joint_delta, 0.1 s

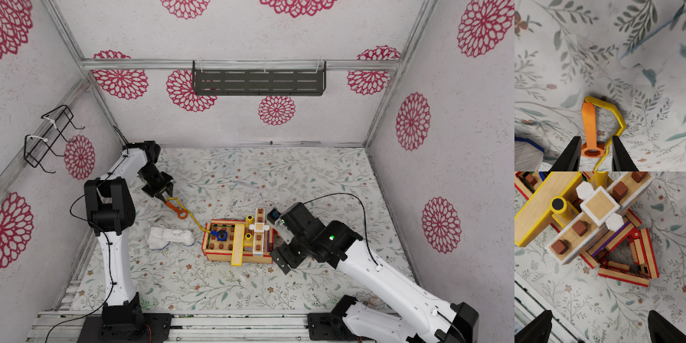R joints 43 60 56 -61 -1 0, 172 -139 172, 32 30 -90, 69 -72 0, 91. L joints 3 136 116 -76 9 -51, 436 301 42, -8 -15 -99, 81 -58 2, 29. Camera -130 -65 890, 63 1 -77, 0 -100 -1

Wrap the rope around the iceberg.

R500500500500500500501 L505505509482495495500
